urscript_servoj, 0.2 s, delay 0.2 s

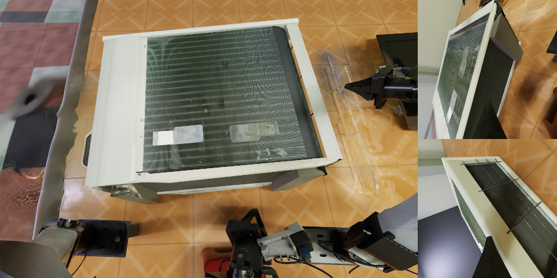R joints -30 127 83 -38 -53 21, 433 -403 361, 47 65 -59, -50 -36 -79, 0. L joints -99 115 69 -30 -51 -18, 65 -97 380, 74 -28 -62, -67 -38 -64, 0. Camera 54 0 887, 36 2 -93, 3 -100 -1
servoj([-0.5210, 2.2210, 1.4476, -0.6587, -0.9282, 0.3689]) # right
rq_move(255) # right
servoj([-1.7321, 2.0143, 1.2110, -0.5230, -0.8846, -0.3196]) # left
rq_move(255) # left

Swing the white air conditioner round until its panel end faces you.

servoj([-0.4788, 2.3508, 1.5013, -0.5122, -0.9200, 0.4444]) # right
servoj([-1.6829, 2.1394, 1.2248, -0.3411, -0.8976, -0.2475]) # left
